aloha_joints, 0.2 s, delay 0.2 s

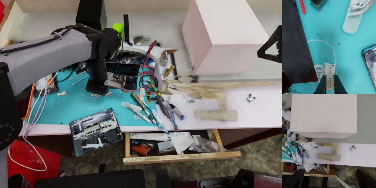R joints -13 77 100 -84 -6 -11, 277 -352 309, 48 1 -88, 0 -100 -1, 92. L joints -32 128 104 -67 0 69, 361 83 30, -2 2 -100, -98 21 3, 15. Camera 62 -5 553, 47 -9 -88, -10 -99 5
[-0.567, 2.241, 1.818, -1.164, 0.008, 1.208, 0.16, -0.228, 1.336, 1.739, -1.470, -0.103, -0.198, 1.00]

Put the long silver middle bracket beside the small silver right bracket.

[-0.564, 2.220, 1.833, -1.191, 0.008, 1.211, 0.14, -0.228, 1.336, 1.739, -1.470, -0.103, -0.198, 1.00]
